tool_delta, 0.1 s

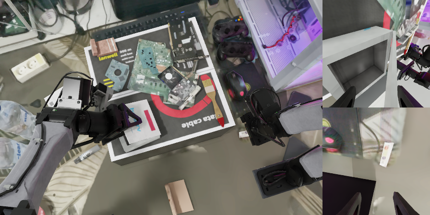R 295 912 177, -1 99 14, 37 14 -92, 51. L -85 744 151, 67 74 10, 69 -66 31, 63. Camera 1038, 0 97 26, 100 0 0

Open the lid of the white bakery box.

R523509537502511521501 L500529490497503510499
